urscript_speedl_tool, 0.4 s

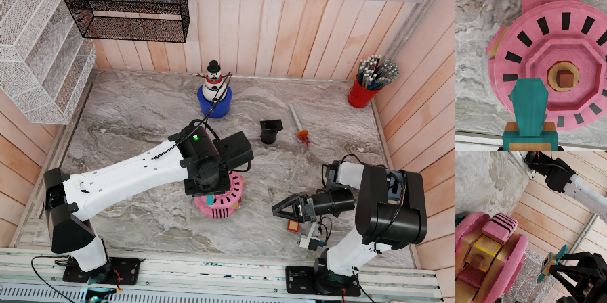R 146 723 237, -98 18 -11, -11 -87 -48, 39. L -35 670 280, 1 99 16, 99 -3 11, 30. Camera 853, 2 86 50, 100 -2 0

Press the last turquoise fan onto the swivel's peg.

speedl(in_tool([0.000, 0.000, 0.000, 0.00, 0.00, 0.00]), a=5) # right
rq_move(147) # right
speedl(in_tool([0.030, 0.051, 0.021, -0.11, 0.02, -0.02]), a=5) # left
rq_move(202) # left
